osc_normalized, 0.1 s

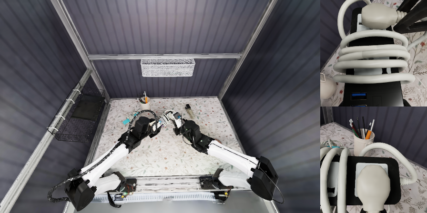R 326 -45 250, 82 47 -31, 54 -83 16, 12. L 303 61 250, 67 -55 -50, -74 -52 -42, 49. Camera -86 49 912, 63 -1 -78, -2 -100 -1

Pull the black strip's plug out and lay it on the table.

[-0.004, 0.003, 0.008, 0.035, 0.021, 0.030, 1.00, 0.000, 0.000, 0.000, -0.007, -0.007, -0.007, 0.85]
